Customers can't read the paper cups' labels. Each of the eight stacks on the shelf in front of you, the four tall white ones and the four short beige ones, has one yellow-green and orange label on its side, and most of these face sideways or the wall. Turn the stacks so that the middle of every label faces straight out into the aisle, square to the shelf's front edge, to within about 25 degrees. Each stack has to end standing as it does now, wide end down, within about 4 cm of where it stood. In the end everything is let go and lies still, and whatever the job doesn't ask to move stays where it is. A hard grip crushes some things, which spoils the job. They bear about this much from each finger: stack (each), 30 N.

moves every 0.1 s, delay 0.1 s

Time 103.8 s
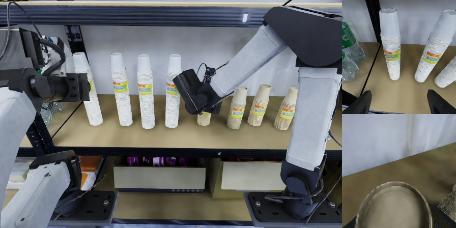C533 R537589407539532586591502458078 L430557368496540592600502503078

hold
hold
R499499494499499499500
R497498488498498498500
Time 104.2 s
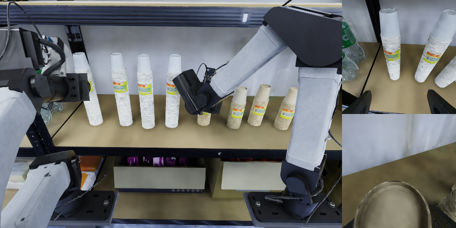C533 R537590407539533586591501458078 L430557368496540592600502503078

R494491476497497498500
R493482467497496499500
R495477477501498504500
R496469476503497507500
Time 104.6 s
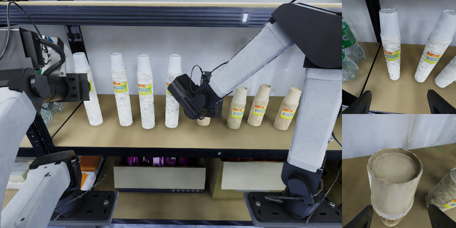C533 R534589397537538585593491464078 L430557368496540592600502503078

R500468468500496505500
R504464465498492506515
R510462469497490510515
R515472479497492510507
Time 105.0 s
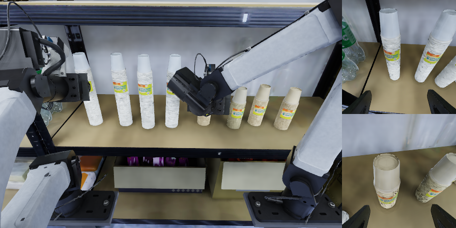C533 R537579387531541586595491470092 L430557368496540592600502503078

R513483487497494508500
R511494492497495504500
R511498494497495502500
R511497496497497501500
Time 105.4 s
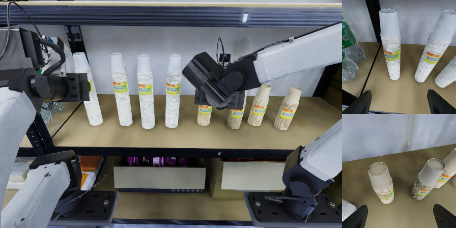C533 R540574383524543587597497474092 L430557368496540592600502503078

R509495497498497502500
R508496497498497502500
R509496497499497502500
R510496497499498502500
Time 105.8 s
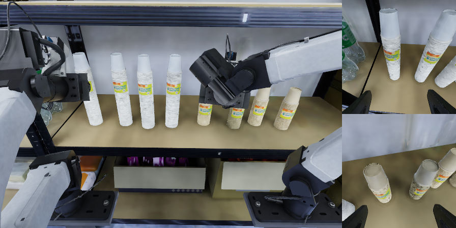C533 R543572382523544587597499475092 L430557368496540592600502503078

R508497497
R505498498
R503500499
R503501499
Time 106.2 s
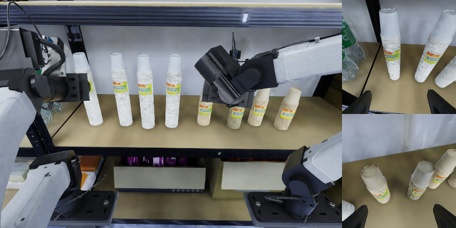C533 R544571382522544587597500475092 L430557368496540592600502503078

R503501499
hold
hold
hold
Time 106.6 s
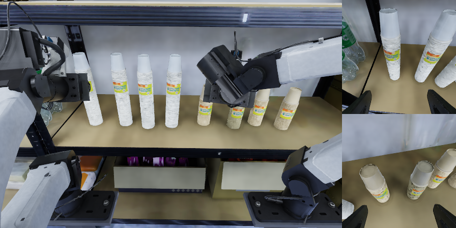C533 R545572382521545587597500477092 L430557368496540592600502503078

hold
hold
hold
hold
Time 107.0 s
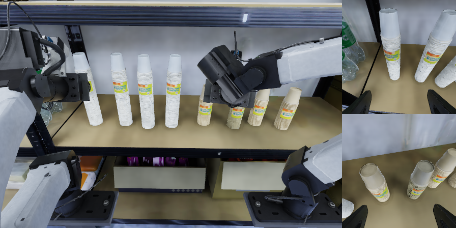C533 R545572381521545587597500477092 L430557368496540592600502503078

hold
hold
hold
hold
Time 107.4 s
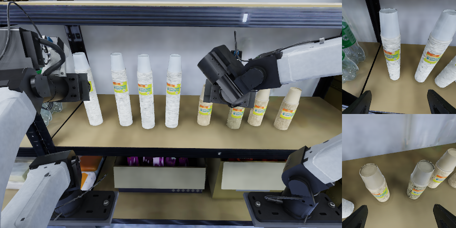C533 R545572381521545587597500477092 L430557368496540592600502503078

hold
hold
hold
hold
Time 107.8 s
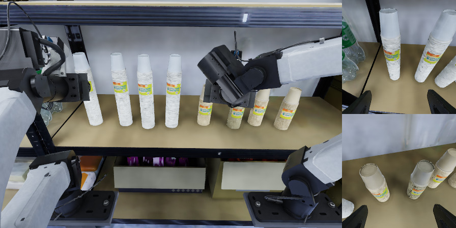C533 R545572381521545587597500477092 L430557368496540592600502503078

hold
hold
hold
hold
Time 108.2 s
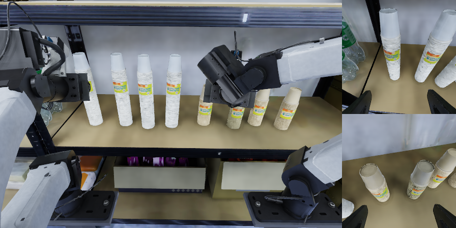C533 R545572381521545587597500477092 L430557368496540592600502503078

done
